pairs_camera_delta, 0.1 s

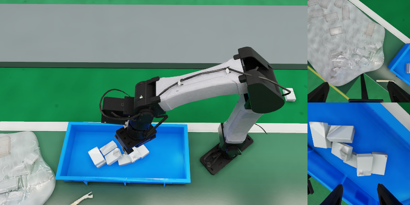R -65 133 745, -20 59 79, 77 -40 50, 56. L -444 163 493, -27 17 95, 80 -52 32, 92. Camera 800, 0 -53 -85

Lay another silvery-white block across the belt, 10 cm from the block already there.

R: position x=-7 y=+2 z=-4 rotation rx=+0.3 ry=-1.3 rz=+0.8 grip=+1 | L: position x=+0 y=+0 z=+0
